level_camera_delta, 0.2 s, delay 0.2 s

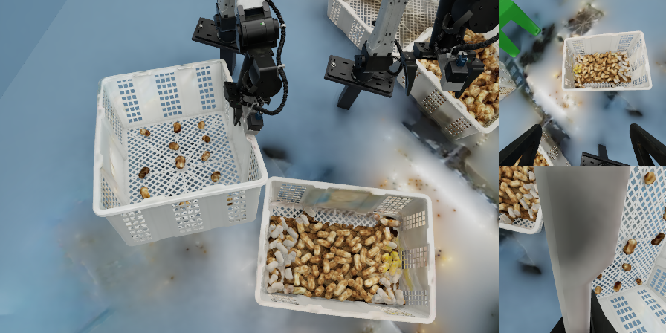R 28 949 419, -21 85 -48, -96 -28 -8, 10. L 416 741 403, 4 77 -64, -99 13 10, 94. Camera 1297, 6 95 30, 100 -6 0

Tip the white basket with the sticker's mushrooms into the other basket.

R502431478479503502490 L500500500500500500500
